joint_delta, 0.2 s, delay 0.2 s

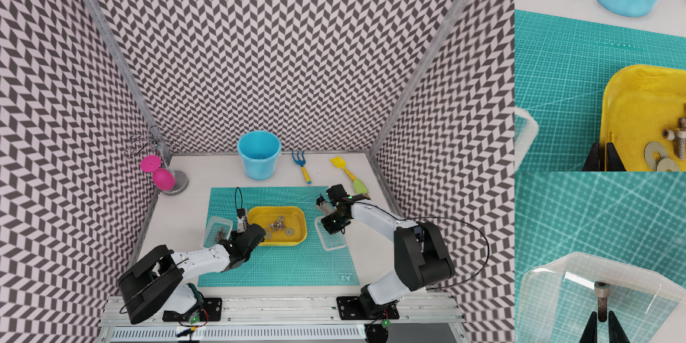R joints 14 92 55 -45 -3 -12, 282 -227 31, 10 8 -99, 45 -89 -2, 11. L joints -51 81 31 2 -36 -44, 279 117 63, 78 -5 -62, 5 -99 15, 7. Camera -87 66 882, 63 1 -78, -1 -100 -2

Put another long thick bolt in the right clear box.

R503470565410515519512 L500500500500500500495
